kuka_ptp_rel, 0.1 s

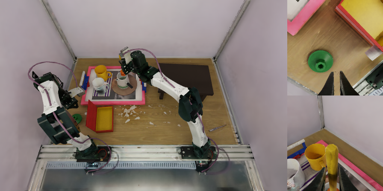R joints 44 123 112 -7 -2 -1, 465 145 270, 66 68 -31, 72 -70 0, 9. L joints 31 88 79 -86 11 74, 225 400 159, 2 -21 -98, -68 -72 14, 0. Camera -173 16 950, 51 0 -86, 0 -100 0

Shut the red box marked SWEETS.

R: PTP_REL {A1 -0.01, A2 -0.24, A3 -0.99, A4 0.26, A5 0.05, A6 -0.04}
R: GRIP(0.0)
L: PTP_REL {A1 -0.12, A2 0.08, A3 0.11, A4 -0.02, A5 -0.17, A6 0.02}
